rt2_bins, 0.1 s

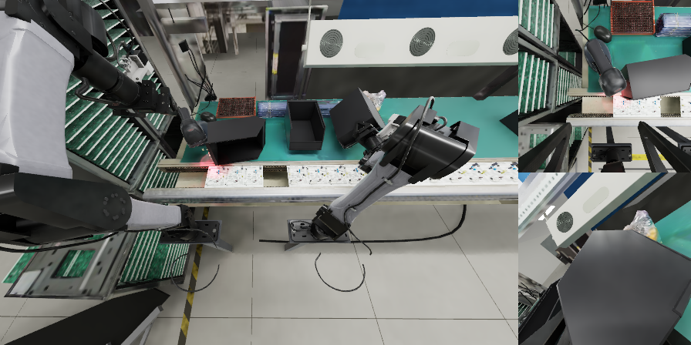R 385 -458 131, 100 -3 -9, -8 -82 -56, 68. L 274 270 300, 47 -1 -88, 0 -100 1, 92. Camera -99 -27 565, 52 1 -85, 0 -100 -2

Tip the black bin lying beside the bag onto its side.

0 128 135 126 115 128 128 73 128 128 128 128 128 128 0
